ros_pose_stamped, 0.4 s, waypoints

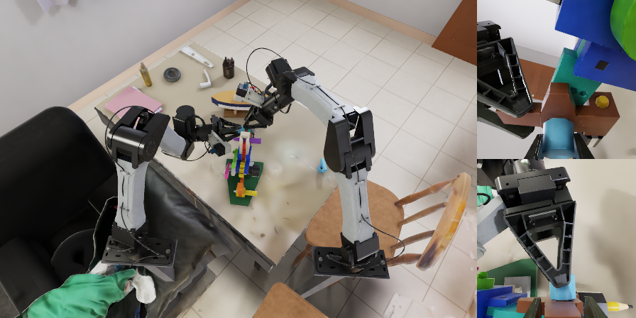R 401 6 136, -8 68 -73, 98 -10 -20, 36. L 393 36 103, 20 -98 -8, -31 1 -95, 24. Camera -189 0 857, 53 3 -85, 5 -100 -1
right_pose: {position: {x: 0.4012, y: 0.0057, z: 0.1361}, orientation: {x: -0.713, y: -0.596, z: -0.203, w: 0.309}}
right_gripper: {position: 0.0361}
left_pose: {position: {x: 0.3928, y: 0.0357, z: 0.1029}, orientation: {x: 0.184, y: -0.710, z: 0.679, w: 0.037}}
left_gripper: {position: 0.0245}

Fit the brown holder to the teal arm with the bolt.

right_pose: {position: {x: 0.4031, y: -0.0089, z: 0.1589}, orientation: {x: -0.714, y: -0.586, z: -0.209, w: 0.321}}
right_gripper: {position: 0.0379}
left_pose: {position: {x: 0.3933, y: 0.0381, z: 0.1028}, orientation: {x: 0.186, y: -0.709, z: 0.680, w: 0.035}}
left_gripper: {position: 0.0000}
